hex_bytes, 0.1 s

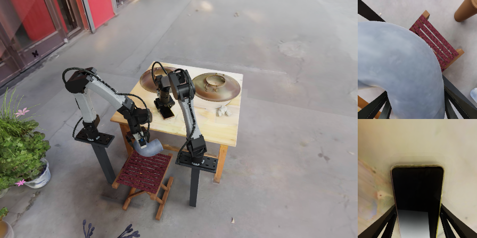R -100 916 1062, -8 98 17, 91 0 42, 77. L -216 920 764, 15 96 -24, -89 3 -46, 79. Camera 1408, 0 69 73, 100 1 0

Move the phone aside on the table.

80A8017BE8008008009BA80080080080080080096A
